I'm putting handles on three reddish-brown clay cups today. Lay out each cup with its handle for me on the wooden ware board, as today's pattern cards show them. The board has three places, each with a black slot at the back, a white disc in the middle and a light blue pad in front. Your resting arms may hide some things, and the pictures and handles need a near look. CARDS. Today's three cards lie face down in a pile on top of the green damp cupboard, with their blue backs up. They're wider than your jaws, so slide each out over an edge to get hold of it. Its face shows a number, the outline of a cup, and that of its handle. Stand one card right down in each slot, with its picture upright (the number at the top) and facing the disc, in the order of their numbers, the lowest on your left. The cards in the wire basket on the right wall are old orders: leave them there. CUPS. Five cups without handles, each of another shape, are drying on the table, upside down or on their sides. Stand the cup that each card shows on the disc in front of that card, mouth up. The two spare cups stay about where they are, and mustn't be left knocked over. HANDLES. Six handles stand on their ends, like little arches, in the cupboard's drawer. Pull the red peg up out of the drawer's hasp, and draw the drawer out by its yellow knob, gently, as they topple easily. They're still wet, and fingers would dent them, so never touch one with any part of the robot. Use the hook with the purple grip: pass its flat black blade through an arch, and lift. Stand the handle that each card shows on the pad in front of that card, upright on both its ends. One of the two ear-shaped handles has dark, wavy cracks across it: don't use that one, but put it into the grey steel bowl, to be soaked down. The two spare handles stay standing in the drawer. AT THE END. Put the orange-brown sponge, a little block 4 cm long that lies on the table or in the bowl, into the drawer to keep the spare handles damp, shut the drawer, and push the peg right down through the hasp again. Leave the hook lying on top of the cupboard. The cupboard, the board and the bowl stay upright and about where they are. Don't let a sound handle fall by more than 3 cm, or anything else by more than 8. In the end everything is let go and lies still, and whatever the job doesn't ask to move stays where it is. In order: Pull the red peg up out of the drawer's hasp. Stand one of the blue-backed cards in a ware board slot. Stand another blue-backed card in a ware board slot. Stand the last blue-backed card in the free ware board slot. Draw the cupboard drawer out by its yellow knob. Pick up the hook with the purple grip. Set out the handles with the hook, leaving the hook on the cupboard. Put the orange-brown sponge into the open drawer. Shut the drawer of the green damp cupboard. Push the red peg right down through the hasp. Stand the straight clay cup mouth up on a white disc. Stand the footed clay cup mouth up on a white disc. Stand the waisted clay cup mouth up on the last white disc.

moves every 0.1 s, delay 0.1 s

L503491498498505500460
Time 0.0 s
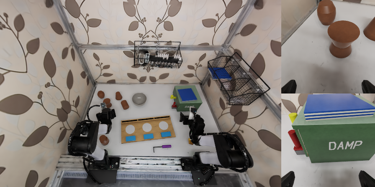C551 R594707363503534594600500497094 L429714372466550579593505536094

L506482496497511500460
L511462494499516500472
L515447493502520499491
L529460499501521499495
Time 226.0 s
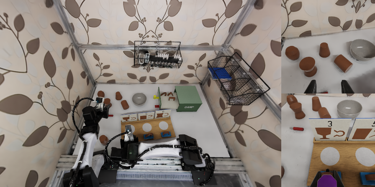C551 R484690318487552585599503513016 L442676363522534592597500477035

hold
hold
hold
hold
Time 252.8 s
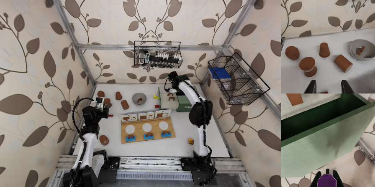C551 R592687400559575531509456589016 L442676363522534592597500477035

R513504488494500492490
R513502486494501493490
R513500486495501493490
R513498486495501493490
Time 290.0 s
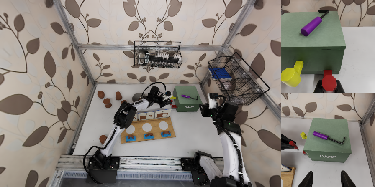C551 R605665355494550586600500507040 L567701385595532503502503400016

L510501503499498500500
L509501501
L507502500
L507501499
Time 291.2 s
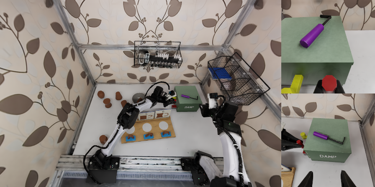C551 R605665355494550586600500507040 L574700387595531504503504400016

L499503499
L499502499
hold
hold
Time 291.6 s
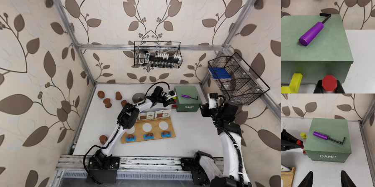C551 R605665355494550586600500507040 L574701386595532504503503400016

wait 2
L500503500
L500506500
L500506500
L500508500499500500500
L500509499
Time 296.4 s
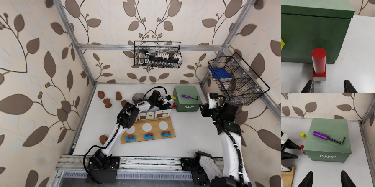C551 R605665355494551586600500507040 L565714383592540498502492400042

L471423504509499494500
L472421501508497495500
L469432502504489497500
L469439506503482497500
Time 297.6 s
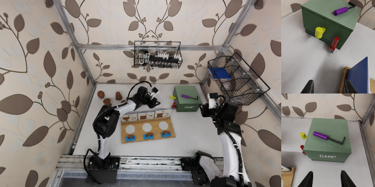C551 R605665355494551586600500507040 L536690380582549531545479413042

L476475509501482500500
L478474508501484500500
L480474507502486499500
L482473507503488499500
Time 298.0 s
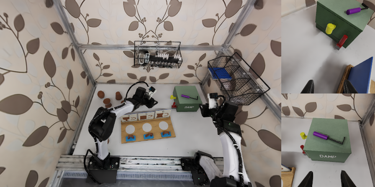C551 R605665355494551586600500507040 L531689380575553539557476422042

L484474507504490499500
L485477508504490500500
L484478508504489500500
L484479509503488500500
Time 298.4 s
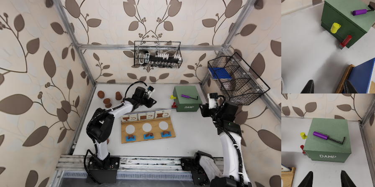C551 R605665355494551586600500507040 L528689380571556542563475427042

L486478508504490499500
L489477507506493499500
L491476506507495498500
L492475506507496498500
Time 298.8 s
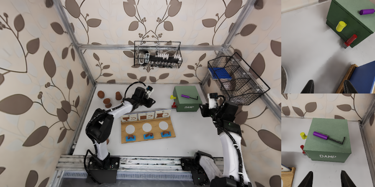C551 R605665355494551586600500507040 L526689381568558545568474431042

L493475506507496498500
L494474507507496498500
L495477506507497498500
L497484505505498498500
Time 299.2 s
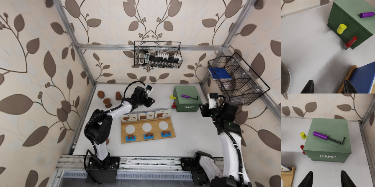C551 R605665355494551586600500507040 L525686381567556548569475432042

L499493504503499499500
L501498503
L501500502
L502500501
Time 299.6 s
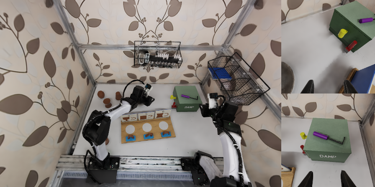C551 R605665355494551586600500507040 L524683382567554551570477433042

hold
hold
hold
L501502500
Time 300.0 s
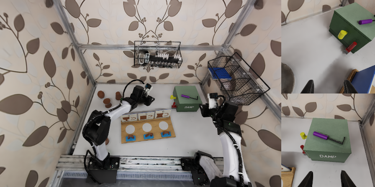C551 R605665355494551586600500507040 L524683383567553551570477432042

L501502500
L501502500
L501502500
L501502500
L501502500
L501502500
L501502500
L501502500
hold
L495505500498497501536
L490508501496493502536
L479512501493487503518
L470517500491482503500
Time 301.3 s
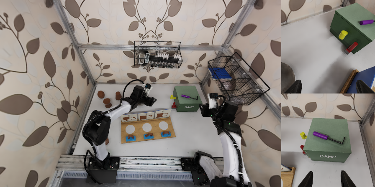C551 R605665355494551586600500507040 L524683383566554552572476434078

L462520498489478504500
L456518498489476504500
L454510498491475504500
L454507498491474504500
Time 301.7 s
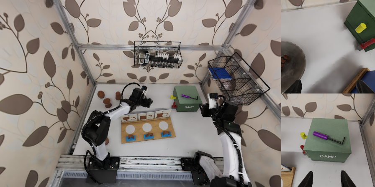C551 R605665355494551586600500507040 L515691383553562557583474451078

L454510497491474504500
L453513496490474504500
L452516495489474505500
L451515494489474505500
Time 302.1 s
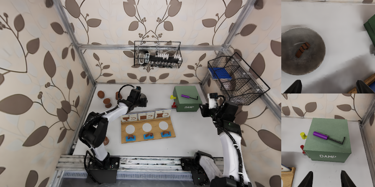C551 R605665355494551586600500507040 L504694384538569562593473473078

L454515497490474505500
L456517500489474506500
L455517499489474506500
L455518498489474506500
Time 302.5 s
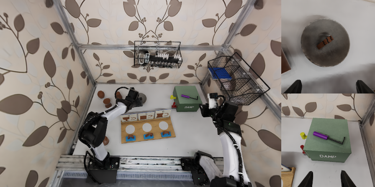C551 R605665355494551586600500507040 L493699385521576562597475498078

L454518497489474506500
L454518496489474506500
L457517497490476506500
L461516498491478506500
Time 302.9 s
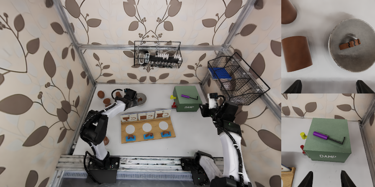C551 R605665355494551586600500507040 L482703385505582557595479522078

L468513497492482505500
L475513496494487505500
L481513495496492504500
L484513495497494504500
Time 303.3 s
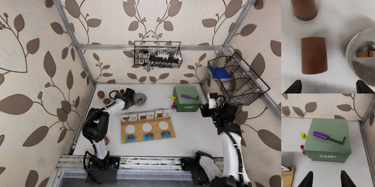C551 R605665355494551586600500507040 L475707386495585553591482537078

L486515495497495504500
L486517494496496504500
L486519493496496504500
L485519492496496504500
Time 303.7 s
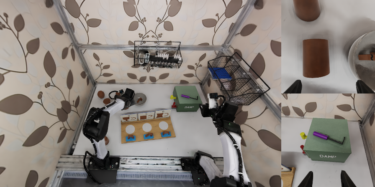C551 R605665355494551586600500507040 L474709387494585553590482539078

L486517492497497504500
L488514493497497504500
L489512493497497504500
L490510493497497504500
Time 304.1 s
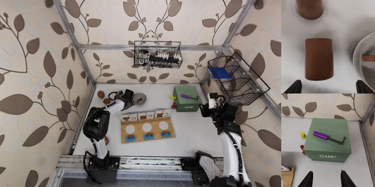C551 R605665355494551586600500507040 L472711387493585553590482540078

L490510493497497504500
L489510492496498504500
L489510492496498504500
L490509492496498504500
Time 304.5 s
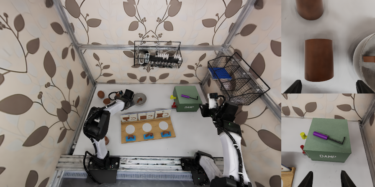C551 R605665355494551586600500507040 L472712387493585553590482540078

L493506494497498503500
L496504495498499502500
L498502496
L499501497
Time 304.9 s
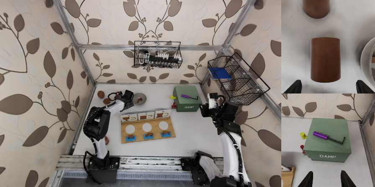C551 R605665355494551586600500507040 L470713385490586551590486542078

hold
hold
L501498501
L501498501
L501498501
L501498501
L501498501
hold
L501498501
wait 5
L502502505500502500500
L503506508501504500500
L501513513501503500500
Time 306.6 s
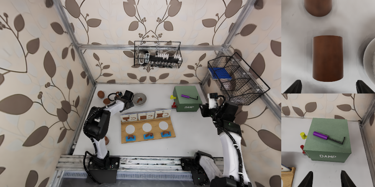C551 R605665355494551586600500507040 L470714385489586550590487542078

L499518516
L498520516501501499500
L500512512
L502508511
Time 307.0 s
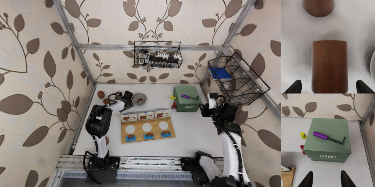C551 R605665355494551586600500507040 L468719387488586549590488543078

L502508510
L500512508500501499500
L499514507
L499514506
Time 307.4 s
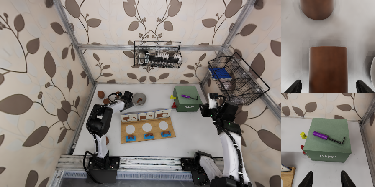C551 R605665355494551586600500507040 L468720389489586551589486543078

L500512507500501500500
L501510507
L501508506
L501505505
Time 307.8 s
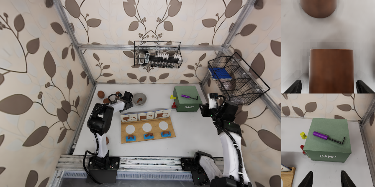C551 R605665355494551586600500507040 L467723390488586550589487544078

L501503505
L501503505
L501503505
L501503504
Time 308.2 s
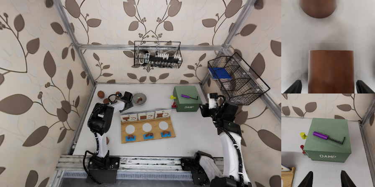C551 R605665355494551586600500507040 L467724390488586550589487544078

L501501503
L502499503
L502498502
L501498502
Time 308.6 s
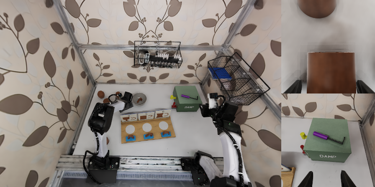C551 R605665355494551586600500507040 L467724391489586550589487543078

hold
hold
hold
hold
R500500500500500500539 L500501499500500500494
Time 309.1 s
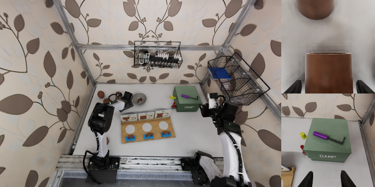C551 R605665355494551586600500507040 L468724391489586550590487542078

R500500500500500500539 L500501499500500500494
R500499500500500500521 L500501499500500500488
L500501499499500500488
L500501499499500500488
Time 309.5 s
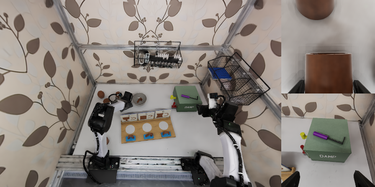C551 R605665355494551586600500507079 L468724391489586551590486542066

L500501499499500500488
L500501499499499500488
L500500499500499500488
L499500499500499500494
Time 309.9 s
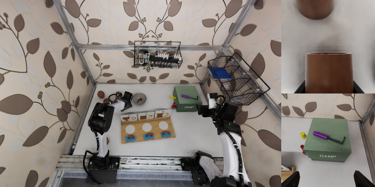C551 R605665355494551586600500507079 L468724391489586550590486542056

L499500499500499500494
R494500502497502502500 L499485498500500500494
R489501503494504504500 L499470498500500500504
R488500504493505504500 L499463498
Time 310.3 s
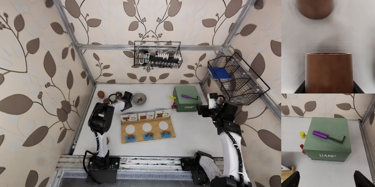C551 R604666355494552585600501507079 L468724391489586549590487543056

R480498502493504505500 L504451498504503499500
R474497500492504505500 L509443497507505498500
R466497499491502505500 L513439495509508498500
R477498499492503504500 L513450496508507498500
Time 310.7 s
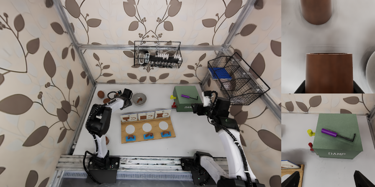C551 R595665356490558581600505508079 L468714390490586550590487542056

R477499498492504504500 L513461495510509498500
R472499498491503505500 L513469493511510498500
R462497499491500506500 L513472491514512498500
R470496500492501505500 L512476493513511498500
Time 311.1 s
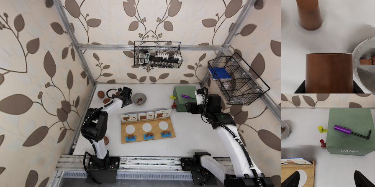C551 R584665356486565575599509510079 L470705389494583556592483534056

R472498499492502505500 L513473495515512497500
R468498498491501505500 L515469495517513497500
R461497499491499505500 L516466492518514497500
R469497499492500505500 L515467494516512497500
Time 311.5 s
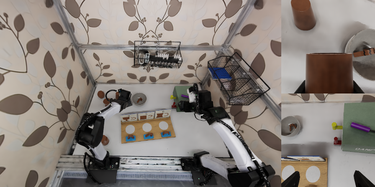C551 R572664356480570568598515513079 L472702385501578563595479524056

R470498499492501505500 L515467496517512497500
R468498498491501505500 L515469494517513497500
R459497498490499505500 L516470490518514497500
R467498498491499504500 L515470492516513497500
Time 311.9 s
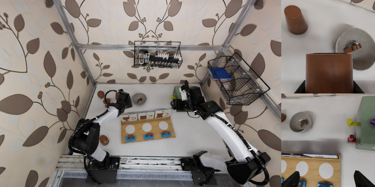C551 R560663357474575561597521516079 L475697382509571570596476512056

R468499496491499505500 L516468494517513497500
R467500494490498506500 L516468493518513496500
R458498494489496507500 L516469490519514496500
R465499494490496506500 L515471492517513497500
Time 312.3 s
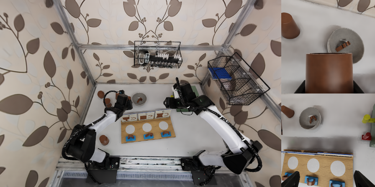C551 R548662357469578554595526517079 L477693378518564574597474499056

R464500494489497506500 L515469493518513497500
R462500492488497505500 L516468492519513496500
R455499493487496506500 L517469488519514496500
R463500493489496505500 L515470491518512496500
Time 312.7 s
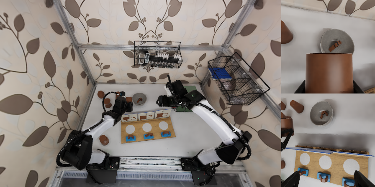C551 R536662357462581545593533518079 L479690375526557578596474487056

R465502492488497504500 L516468492518513496500
R463501491487496504500 L516468491519513496500
R456499491486495505500 L516468488520515496500
R464502490487496504500 L514470489519513496500
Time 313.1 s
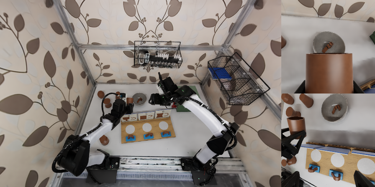C551 R523661357456583535590539519079 L482687372535549580593474475056

R465503490488496503500 L513469490519512496500
R464502491488496504500 L512468491520512496500
R456499493488495505500 L510468489521513496500
R465502493489496504500 L509469491519511496500
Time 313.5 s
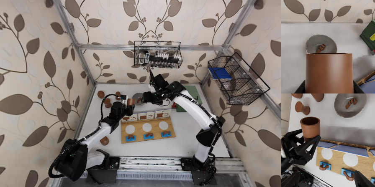C551 R511660357451583526587545519079 L485685368544542580590475464056

R471511496492496502500 L511468487522513496500
R479517499494497500500 L514467485524515495500
R483515501496498500500 L513469484523515496500
R488510500497498501500 L514468484523515496500
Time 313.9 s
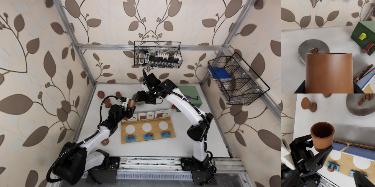C551 R502662358448583520585549519079 L487683365553533578585478452056

R492505497 L514466483524515495500
R494500496 L514468482524515495500
R495500497 L510471486520512496500
R495500497 L508475490517509497500
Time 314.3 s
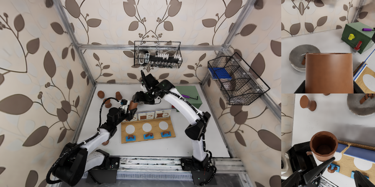C551 R500664359448584518585549519079 L490681361563523574578482440056

R495500497 L506479492515507497500
R496501497 L506486492512506498500
R497501498 L505491492510506498500
R498501499 L505493493509506499500
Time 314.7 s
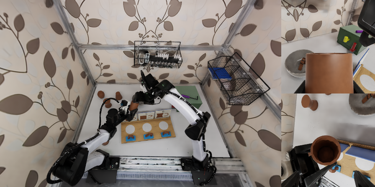C551 R499664358447583518585550519079 L491680360567518572574485435056

R500502499 L505493493509506498500
L504490494509505498500
R500502500 L503488495509504498500
L502485495509503498500
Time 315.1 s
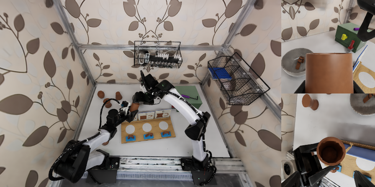C551 R499664358447583517584550519079 L492682359569518570572485433056

L501485496509502498500
L501486496509502498500
L501486496509502498500
L501487496508502498500
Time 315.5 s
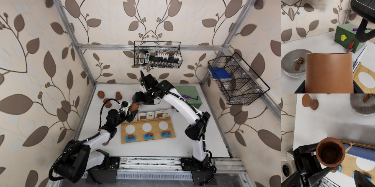C551 R499664358447583517584550519079 L492682359570517570572486432056

L501487498507501498500
L501489499505501499500
L500492499503500499500
L500496499
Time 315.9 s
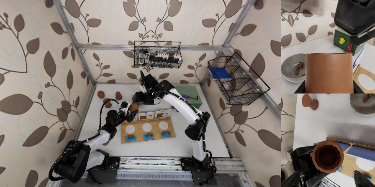C551 R499664358447583517584550519079 L493679358571512569570489430056

hold
L500502500
L500503500
L500503500
L500503500
L500503500
L500503500
L500503500
L500503500
L499502501
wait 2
R498509501500501498500
R495517502500502497500
R494518502500502497500
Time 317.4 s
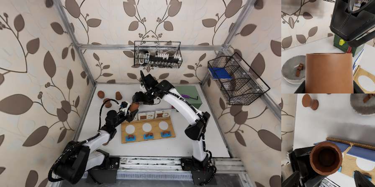C551 R499664358447583517585550519079 L492678358571511570571490430056

R492520503
R491518505
R491516506501501500500
R491515506
